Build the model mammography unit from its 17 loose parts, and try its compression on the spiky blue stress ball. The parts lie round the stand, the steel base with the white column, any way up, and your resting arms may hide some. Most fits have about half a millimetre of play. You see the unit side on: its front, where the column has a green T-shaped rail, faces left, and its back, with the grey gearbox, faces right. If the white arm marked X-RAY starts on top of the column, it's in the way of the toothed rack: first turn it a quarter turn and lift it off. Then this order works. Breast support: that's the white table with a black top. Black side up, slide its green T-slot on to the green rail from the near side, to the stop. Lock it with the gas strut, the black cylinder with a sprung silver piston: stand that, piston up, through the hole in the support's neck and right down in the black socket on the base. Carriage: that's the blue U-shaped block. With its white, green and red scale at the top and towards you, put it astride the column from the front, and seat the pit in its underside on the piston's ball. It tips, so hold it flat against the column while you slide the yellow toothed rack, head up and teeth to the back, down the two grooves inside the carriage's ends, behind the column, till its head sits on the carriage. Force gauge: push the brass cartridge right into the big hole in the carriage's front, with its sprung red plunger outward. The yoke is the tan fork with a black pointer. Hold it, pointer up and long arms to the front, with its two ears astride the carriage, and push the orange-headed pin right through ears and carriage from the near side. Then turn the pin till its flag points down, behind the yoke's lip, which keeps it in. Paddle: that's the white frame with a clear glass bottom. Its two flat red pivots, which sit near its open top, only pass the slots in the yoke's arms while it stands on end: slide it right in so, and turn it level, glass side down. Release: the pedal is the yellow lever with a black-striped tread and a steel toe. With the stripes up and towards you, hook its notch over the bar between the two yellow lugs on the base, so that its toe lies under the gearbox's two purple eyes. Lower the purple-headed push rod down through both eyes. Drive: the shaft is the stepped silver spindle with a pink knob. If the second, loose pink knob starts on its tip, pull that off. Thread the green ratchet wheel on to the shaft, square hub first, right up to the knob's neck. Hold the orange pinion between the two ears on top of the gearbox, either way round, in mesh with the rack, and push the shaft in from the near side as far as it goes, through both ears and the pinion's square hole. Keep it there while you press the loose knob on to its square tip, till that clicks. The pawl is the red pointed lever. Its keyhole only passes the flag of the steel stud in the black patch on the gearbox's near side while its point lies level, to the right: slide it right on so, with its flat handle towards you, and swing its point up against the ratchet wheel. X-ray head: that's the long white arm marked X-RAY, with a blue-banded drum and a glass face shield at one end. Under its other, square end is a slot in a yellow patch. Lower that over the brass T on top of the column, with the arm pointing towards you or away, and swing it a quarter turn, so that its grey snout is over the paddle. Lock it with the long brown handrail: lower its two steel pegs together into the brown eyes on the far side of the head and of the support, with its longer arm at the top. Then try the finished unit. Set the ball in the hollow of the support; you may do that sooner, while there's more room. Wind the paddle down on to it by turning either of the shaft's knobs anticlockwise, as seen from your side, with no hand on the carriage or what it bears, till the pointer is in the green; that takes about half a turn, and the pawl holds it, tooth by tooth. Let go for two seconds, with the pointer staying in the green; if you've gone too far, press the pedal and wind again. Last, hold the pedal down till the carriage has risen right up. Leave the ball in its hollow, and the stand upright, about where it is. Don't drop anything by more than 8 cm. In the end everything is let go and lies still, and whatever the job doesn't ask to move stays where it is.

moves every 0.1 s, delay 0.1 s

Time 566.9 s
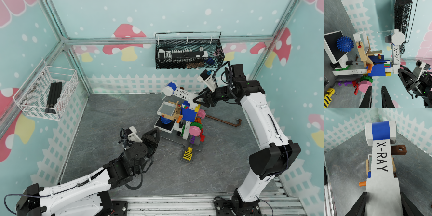C550 R538642382425558531551520584049 L493654347537516592518402510017

R505503504498503500490
R506503505497504500490
R506503505497504500490
R506503506497504501490
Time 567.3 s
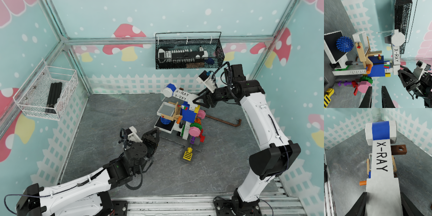C550 R537642381425559530549519585049 L493654347537516592518402510017

R506502506497505501490
R506502506497505501490
R506502506497505501490
R506503504498505500490
R505503502498505500490
R504503500499505500490
R504503500499505500490
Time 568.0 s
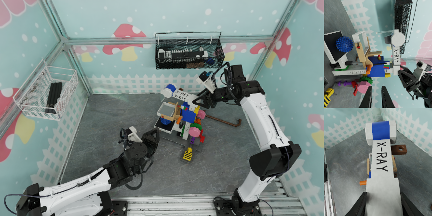C550 R537642380425559530549518586049 L493654347537516592518402510017

R504503500499505500490
R504503500499506500490
R504503500499506500490
R504503500500506500490
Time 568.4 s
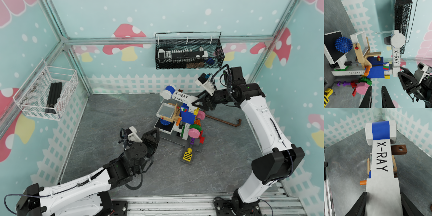C550 R536642377426559531548514587049 L493654347537516592518402510017

R504503501499506500490
R505503502499507500490
R505503503498507501490
R506502504498507501490
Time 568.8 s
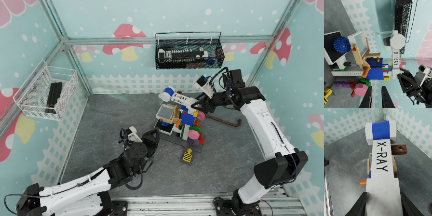C550 R535643375426559533547511587049 L493654347537516592518402510017

R506502505498507501490
R506502505498507501490
R506502505497507500490
R506502505497507500490
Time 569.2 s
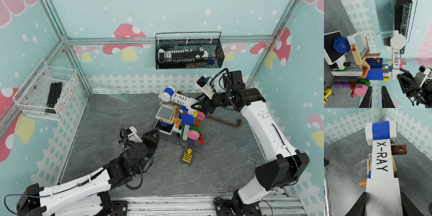C550 R535643375426558534548511587049 L493654347537516592518402510017

R506502505497507500490
R506502505497507500490
R506502505497506500490
R506502504497506500490
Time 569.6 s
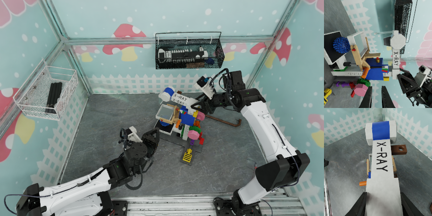C550 R535643375426558534549511587049 L493654347537516592518402510017

R506502504497505500490
R505502504497505500490
R505502504498504500490
R505502503498504500490
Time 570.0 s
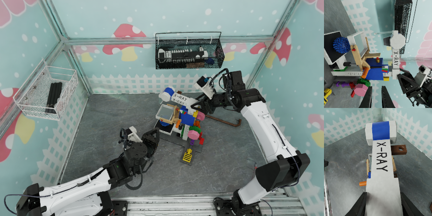C550 R535643375426558535549511586049 L493654347537516592518402510017

R505502503498504500490
R505502504498504500490
R505502504498504500490
R505502504498504500490
R505502504498504500490
R505502503498504500490
R505502504497504500490
R505502504497501500506
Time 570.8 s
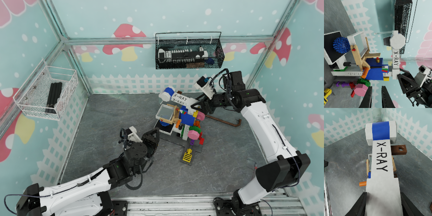C550 R535643375426558535549511586049 L493654347537516592518402510017

R505502504498499500500
R505501503498496500500
R505502504498494500500
R505502504498493500500
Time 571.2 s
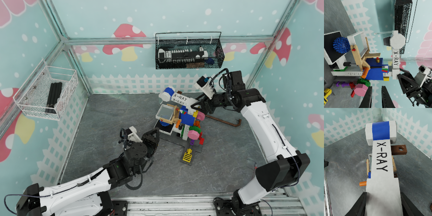C550 R535643375426558534549512586049 L493654347537516592518402510017

R505502504500492500500
R504502502500491499500
R504502501501491499500
R504502501501493500500
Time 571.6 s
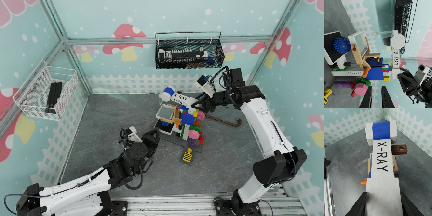C550 R535642375425559530546514588049 L493654347537516592518402510017

R504503501501494500500
R504502502501495500500
R504502502501496500500
R504502503501496500500
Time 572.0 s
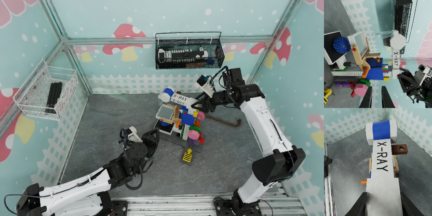C550 R535642375424559528544514589049 L493654347537516592518402510017

R504502503501496500500
R505502503501496500500
R505502503501496500500
R505502503501497500500
R505502503501497500500
R505502503501497500500
R505502504501497500500
R505502504501497500500
R505502503501495500500
R505502504501493500500
R505502504501492500500
R504502503501491500500
R504502502502492500500
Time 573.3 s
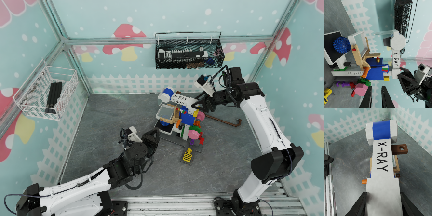C550 R535642375423559525541515590049 L493654347537516592518402510017

R504502501502493500500
R504502502502495500500
R504502503502496500500
R505502503502496500500
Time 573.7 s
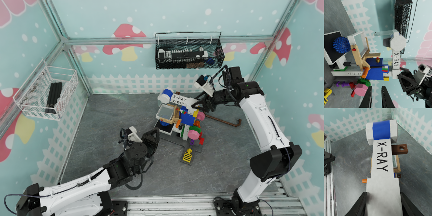C550 R535642375423559523538514591049 L493654347537516592518402510017

R505502503502496500500
R505502503502496500500
R505502503502496500500
R505502503502496500500
R505502503502497500500
R505502504501497500500
R505502504501497500500
R505502504501497500500
R505502504502499500490
R505502504502502500490
R505502504501502500536
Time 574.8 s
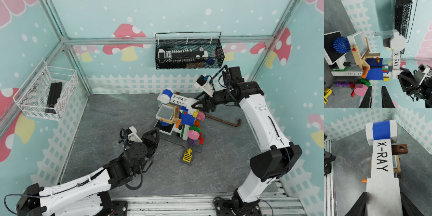C550 R535642375422559523538514591049 L493654347537516592518402510017

R505502504501501500536
R502501503504498499523
R491499497507492499500
R489499496508490498500
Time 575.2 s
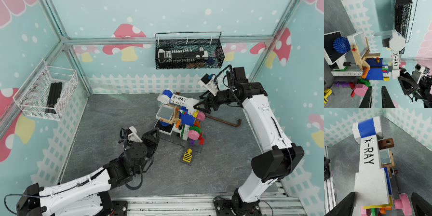C550 R540643377425560528548520586084 L493654347537516592518402510017

R490498496508490498500
R491499496508491498500
R498495496507492499500
R506492496506494499500
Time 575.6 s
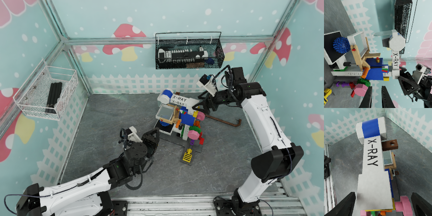C550 R538643377424560527545517588084 L493654347537516592518402510017

R514486493504496500500
R520481490502496500500
R523480489501497501500
R523482487500496501500
